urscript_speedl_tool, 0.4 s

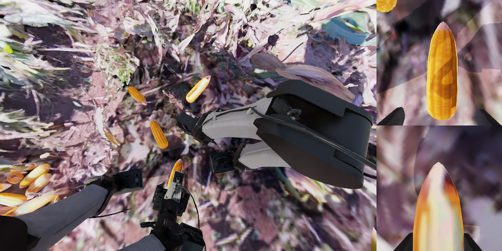R 131 585 149, 29 89 35, 77 0 -63, 47. L -25 543 -114, 6 91 40, 96 6 -27, 74. Camera 715, 7 96 26, 100 -7 0

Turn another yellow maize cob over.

speedl(in_tool([0.015, -0.001, -0.029, 0.02, -0.01, -0.01]), a=5) # right
rq_move(157) # right
speedl(in_tool([0.002, 0.000, -0.003, 0.01, 0.00, 0.00]), a=5) # left
rq_move(48) # left
